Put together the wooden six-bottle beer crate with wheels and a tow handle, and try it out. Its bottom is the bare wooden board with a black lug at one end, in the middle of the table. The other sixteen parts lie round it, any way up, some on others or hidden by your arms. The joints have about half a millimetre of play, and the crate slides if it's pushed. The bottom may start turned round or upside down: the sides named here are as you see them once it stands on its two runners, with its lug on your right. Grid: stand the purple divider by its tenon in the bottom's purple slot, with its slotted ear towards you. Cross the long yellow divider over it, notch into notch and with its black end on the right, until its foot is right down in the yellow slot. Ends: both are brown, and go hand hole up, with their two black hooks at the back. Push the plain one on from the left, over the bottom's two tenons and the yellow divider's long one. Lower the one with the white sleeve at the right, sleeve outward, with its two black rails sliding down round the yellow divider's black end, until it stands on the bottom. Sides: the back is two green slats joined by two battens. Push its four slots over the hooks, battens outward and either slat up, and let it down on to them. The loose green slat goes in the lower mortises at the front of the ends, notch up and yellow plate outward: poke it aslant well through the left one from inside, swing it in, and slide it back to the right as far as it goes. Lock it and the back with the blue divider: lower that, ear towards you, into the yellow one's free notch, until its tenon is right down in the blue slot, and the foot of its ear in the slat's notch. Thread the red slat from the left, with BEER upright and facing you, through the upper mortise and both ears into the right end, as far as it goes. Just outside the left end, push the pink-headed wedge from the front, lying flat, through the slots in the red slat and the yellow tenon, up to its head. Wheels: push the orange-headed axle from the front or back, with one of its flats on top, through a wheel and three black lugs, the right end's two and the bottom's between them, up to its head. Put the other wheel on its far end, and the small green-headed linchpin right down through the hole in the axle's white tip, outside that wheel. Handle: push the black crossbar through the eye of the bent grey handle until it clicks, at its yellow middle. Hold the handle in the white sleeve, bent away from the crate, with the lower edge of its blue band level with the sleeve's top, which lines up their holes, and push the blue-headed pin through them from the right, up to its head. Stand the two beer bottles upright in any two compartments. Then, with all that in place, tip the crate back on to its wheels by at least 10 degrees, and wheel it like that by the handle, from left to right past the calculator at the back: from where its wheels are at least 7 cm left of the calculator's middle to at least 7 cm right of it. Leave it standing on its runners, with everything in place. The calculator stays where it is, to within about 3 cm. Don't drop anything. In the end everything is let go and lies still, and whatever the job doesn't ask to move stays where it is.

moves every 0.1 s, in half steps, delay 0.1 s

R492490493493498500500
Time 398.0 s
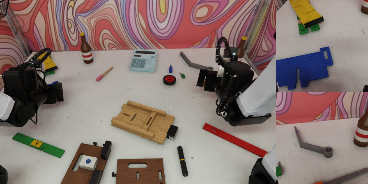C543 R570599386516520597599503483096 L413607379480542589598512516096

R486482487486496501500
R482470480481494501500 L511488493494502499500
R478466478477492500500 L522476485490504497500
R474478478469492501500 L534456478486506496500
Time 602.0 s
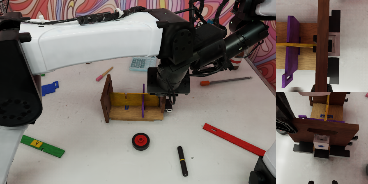C543 R540581362423564496495500600019 L518589349501587549600501496010

L497490501
L497484501
L497480501
L498478499
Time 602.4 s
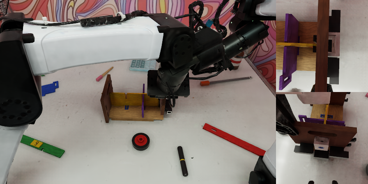C543 R540581362423564496495500600019 L518591349501587549600501496010

L498478499
L497478501
L497478501
L498480499
L499484497
L500492500
hold
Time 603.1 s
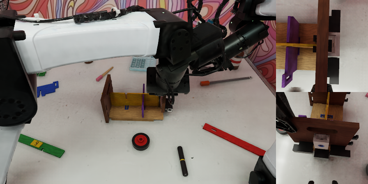C543 R540581362423564496495500600019 L518588349503587550600499496010

hold
L501504498
L501504498
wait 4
L500514500
L501526503
L501538503
L502542501
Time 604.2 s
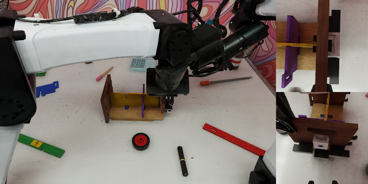C543 R540581362423564496495500600019 L518589348503587549600500495010

L502528501
L501518503
L501514503
L501516503
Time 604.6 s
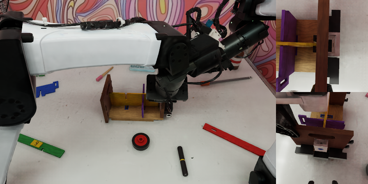C543 R540581362423564496495500600019 L518594348502587549600500495010

L501516503
L501514503
L502516501
L499518502
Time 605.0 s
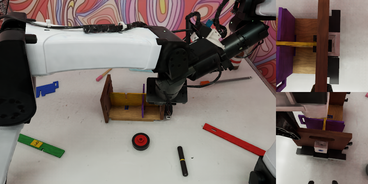C543 R540581362423564496495500600019 L518596348502587549600500495010

L501520503
L499518502
L499512502
L500508500
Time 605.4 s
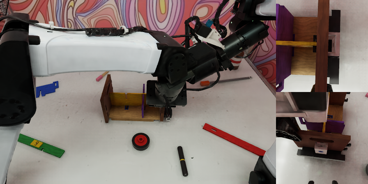C543 R540581362423564496495500600019 L518599348502587549600500495010

L499506502
L499506502
L500504500
L499504502
L500504500
